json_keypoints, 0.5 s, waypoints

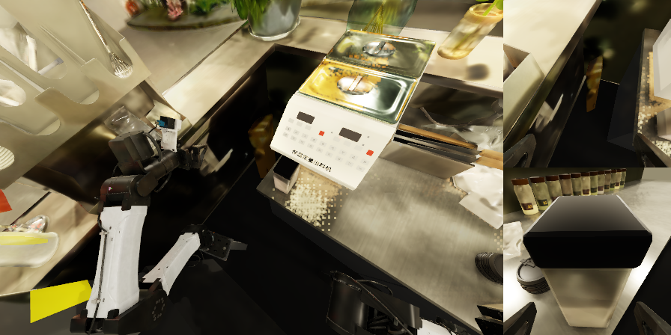R 63 -580 131, 43 -86 -27, -90 -44 -3, 95. L 276 358 321, 85 0 -53, 0 -100 -1, 95. Camera 62 4 734, 39 28 -88, 31 -94 -16
{"right": {"points": [11.8, -476.9, 163.9, 114.5, -555.5, 132.6, 11.3, -605.4, 129.5]}, "left": {"points": [174.6, 357.9, 384.8, 276.2, 301.0, 320.6, 276.4, 415.6, 321.7]}}

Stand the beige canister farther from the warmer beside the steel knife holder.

{"right": {"points": [17.1, -489.6, 164.2, 119.5, -570.5, 139.0, 16.1, -620.0, 138.2]}}
